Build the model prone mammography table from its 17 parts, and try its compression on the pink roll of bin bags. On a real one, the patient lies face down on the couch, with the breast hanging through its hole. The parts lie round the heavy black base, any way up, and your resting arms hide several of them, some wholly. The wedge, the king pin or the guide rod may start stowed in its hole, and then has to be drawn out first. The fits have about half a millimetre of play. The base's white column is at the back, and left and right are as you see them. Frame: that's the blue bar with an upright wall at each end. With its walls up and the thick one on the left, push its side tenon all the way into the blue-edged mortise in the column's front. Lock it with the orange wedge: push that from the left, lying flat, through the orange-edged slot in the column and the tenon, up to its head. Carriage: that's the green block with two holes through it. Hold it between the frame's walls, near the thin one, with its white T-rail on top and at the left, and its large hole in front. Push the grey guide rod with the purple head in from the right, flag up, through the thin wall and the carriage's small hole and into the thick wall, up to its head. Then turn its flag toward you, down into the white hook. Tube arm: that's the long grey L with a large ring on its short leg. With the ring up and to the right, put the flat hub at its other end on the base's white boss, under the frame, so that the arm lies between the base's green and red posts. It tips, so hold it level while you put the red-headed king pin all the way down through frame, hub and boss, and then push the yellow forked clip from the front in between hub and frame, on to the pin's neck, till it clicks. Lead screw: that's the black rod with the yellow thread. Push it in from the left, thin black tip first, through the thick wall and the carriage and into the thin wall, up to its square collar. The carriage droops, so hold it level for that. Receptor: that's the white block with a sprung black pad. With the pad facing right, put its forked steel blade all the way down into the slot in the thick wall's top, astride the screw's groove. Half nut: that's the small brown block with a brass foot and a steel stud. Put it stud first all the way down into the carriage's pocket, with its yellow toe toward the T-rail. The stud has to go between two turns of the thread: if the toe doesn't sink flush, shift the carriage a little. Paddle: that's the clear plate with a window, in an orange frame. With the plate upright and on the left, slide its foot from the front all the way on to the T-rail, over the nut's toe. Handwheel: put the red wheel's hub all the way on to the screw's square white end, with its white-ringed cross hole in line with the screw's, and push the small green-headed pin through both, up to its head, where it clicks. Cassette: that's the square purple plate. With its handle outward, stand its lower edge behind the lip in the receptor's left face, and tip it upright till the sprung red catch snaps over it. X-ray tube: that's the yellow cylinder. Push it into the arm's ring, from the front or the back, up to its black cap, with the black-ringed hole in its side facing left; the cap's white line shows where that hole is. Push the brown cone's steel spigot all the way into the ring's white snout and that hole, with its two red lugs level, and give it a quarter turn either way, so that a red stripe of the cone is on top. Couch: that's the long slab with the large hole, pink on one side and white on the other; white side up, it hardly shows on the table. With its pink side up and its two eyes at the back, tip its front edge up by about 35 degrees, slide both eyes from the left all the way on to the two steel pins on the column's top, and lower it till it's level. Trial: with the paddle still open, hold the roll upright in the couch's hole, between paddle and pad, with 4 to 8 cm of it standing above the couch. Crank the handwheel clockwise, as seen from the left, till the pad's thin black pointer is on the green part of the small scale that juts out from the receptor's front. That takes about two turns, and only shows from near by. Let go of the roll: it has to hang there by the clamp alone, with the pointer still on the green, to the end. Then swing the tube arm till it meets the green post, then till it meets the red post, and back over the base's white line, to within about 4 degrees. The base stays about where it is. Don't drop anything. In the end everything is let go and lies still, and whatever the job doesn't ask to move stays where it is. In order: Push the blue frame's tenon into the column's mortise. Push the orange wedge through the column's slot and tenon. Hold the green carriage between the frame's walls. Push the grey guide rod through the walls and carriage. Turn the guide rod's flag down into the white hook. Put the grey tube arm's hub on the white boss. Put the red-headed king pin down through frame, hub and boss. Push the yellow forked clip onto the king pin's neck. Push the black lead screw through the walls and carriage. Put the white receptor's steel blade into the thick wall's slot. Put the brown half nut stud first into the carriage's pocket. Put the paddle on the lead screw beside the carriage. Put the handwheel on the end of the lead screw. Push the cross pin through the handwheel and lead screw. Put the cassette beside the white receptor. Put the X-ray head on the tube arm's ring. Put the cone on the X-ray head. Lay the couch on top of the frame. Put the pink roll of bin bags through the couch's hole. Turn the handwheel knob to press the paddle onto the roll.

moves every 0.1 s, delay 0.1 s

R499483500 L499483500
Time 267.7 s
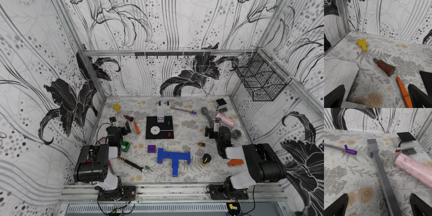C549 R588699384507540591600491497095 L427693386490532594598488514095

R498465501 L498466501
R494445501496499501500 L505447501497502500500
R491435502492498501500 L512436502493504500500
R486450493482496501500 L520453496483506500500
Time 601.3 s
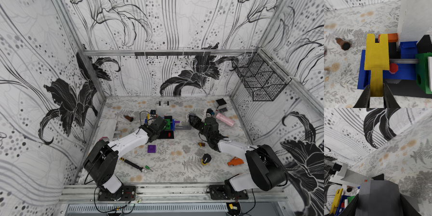C549 R549679389464533587571571502056 L480686377483569571598519505017

L501487475511500496490
L501493466510501496490
L502488476510500496490
L502491478509498494490
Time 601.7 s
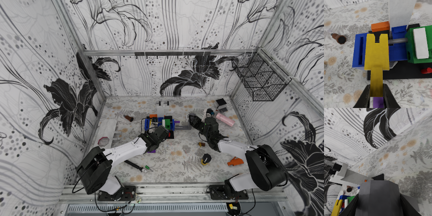C549 R549679389464533587571571502056 L483689364490567573598519497017

L502495477508497493490
L502502470507498492490
L500497478507497493490
L500499481506495491490
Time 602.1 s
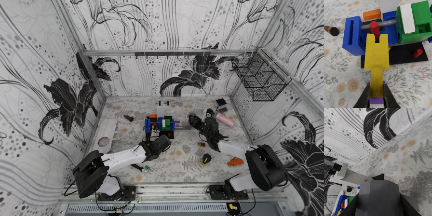C549 R549679389464533587571571502056 L486693356494568573598517493017

L502502481505493489490
L503510474503492489490
L502503482504493490490
L498507492503491490490
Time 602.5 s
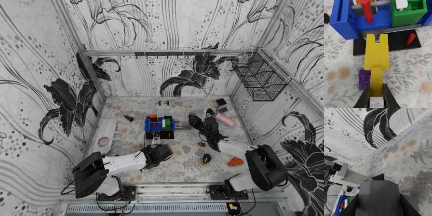C549 R549679389464533587571571502056 L489699346499570571599509492017

L494513499502490492490
L495518500500491492490
L497514501501493493490
L498505508502495493490
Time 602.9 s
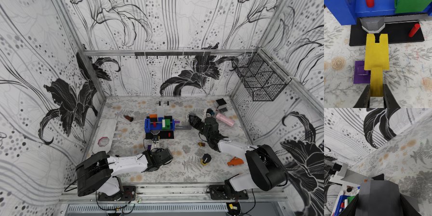C549 R549679389464533587571571502056 L488705343499572569600505497017

L497498513504495494490
L496496516504496495490
L496496514504498497490
L496497513504499499490
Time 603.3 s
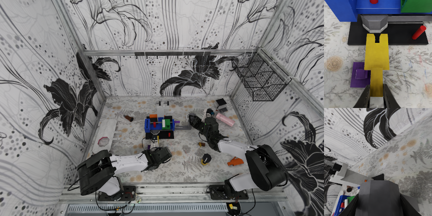C549 R549679389464533587571571502056 L488707345499572569600500500017

L496497512504499499490
L496497512503499499490
L496496511503499499490
L496495508503499499490
